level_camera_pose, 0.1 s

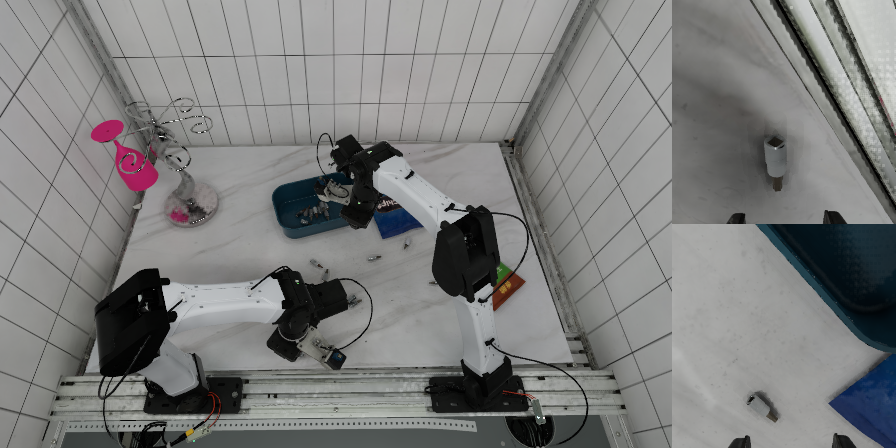R 47 785 551, -9 99 14, 45 -9 89, 35. L -95 858 266, -7 100 -4, -51 -7 -86, 33. Camera 909, 0 82 57, 100 1 0
R512696388491599514545491589035 L476714317493600496449493414033

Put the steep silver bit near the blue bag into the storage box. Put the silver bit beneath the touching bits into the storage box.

R523696375497600505507496600035 L476714317492600497449493414033
